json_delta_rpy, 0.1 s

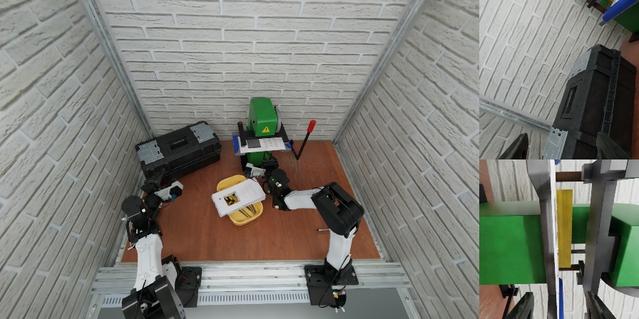R 469 -71 189, 99 13 0, 0 -1 100, 45. L 312 337 258, 96 -27 0, -14 -47 -87, 59. Camera -105 83 900, 62 -3 -79, -2 -100 3

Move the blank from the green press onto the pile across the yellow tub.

{"right": {"position": {"x": 0.5, "y": -0.1, "z": -0.2}, "grip": 0.49}}
